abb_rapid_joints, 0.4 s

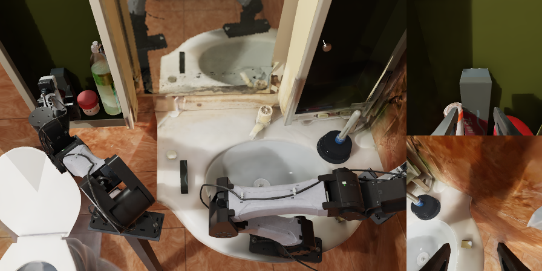R joints -83 38 55 -64 -24 -24, 97 -406 251, 49 -56 -67, -75 -67 0, 58. L joints 54 62 25 32 36 3, 274 449 240, 94 32 -9, 32 -95 -2, 44. Camera -271 -38 1051, 49 8 -87, 15 -99 0
T_ROB_R: MoveAbsJ [-82.6,38.1,54.7,-63.5,-23.9,-24.4], vmax, fine, tool0;
T_ROB_R: g_MoveTo 58.3;
T_ROB_L: MoveAbsJ [54.4,61.7,25.1,31.6,35.7,3.5], vmax, fine, tool0;
T_ROB_L: g_MoveTo 44.1;

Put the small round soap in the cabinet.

T_ROB_R: g_MoveTo 58.1;
T_ROB_L: MoveAbsJ [63.5,45.8,23.5,6.1,48.7,17.5], vmax, fine, tool0;
T_ROB_L: g_MoveTo 45.5;
